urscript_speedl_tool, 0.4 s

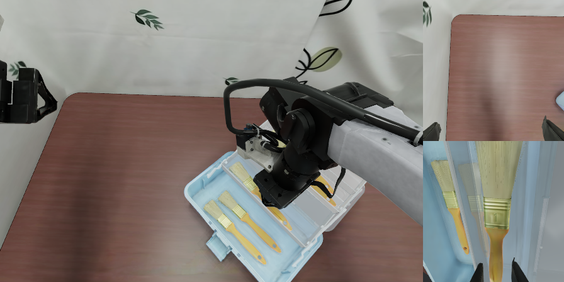R 115 475 147, -12 99 -9, 77 15 61, 24. L -269 276 214, 1 89 46, 100 0 -1, 92. Camera 573, 0 87 49, 100 0 0

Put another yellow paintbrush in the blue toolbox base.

speedl(in_tool([0.000, 0.000, 0.032, 0.00, 0.00, 0.00]), a=5) # right
rq_move(191) # right
speedl(in_tool([0.000, 0.000, 0.000, 0.00, 0.00, 0.00]), a=5) # left
rq_move(0) # left
